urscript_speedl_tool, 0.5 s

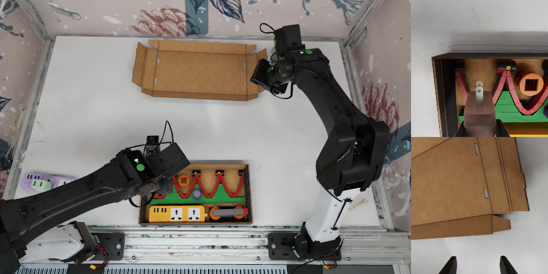R 181 719 483, -26 89 38, 90 37 -24, 42. L -116 756 179, -1 98 21, 100 0 2, 26. Camera 847, 2 92 38, 100 -2 0

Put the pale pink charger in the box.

speedl(in_tool([0.000, 0.000, 0.000, 0.00, 0.00, 0.00]), a=5) # right
rq_move(139) # right
speedl(in_tool([0.004, 0.001, 0.041, 0.01, -0.01, 0.03]), a=5) # left
rq_move(255) # left
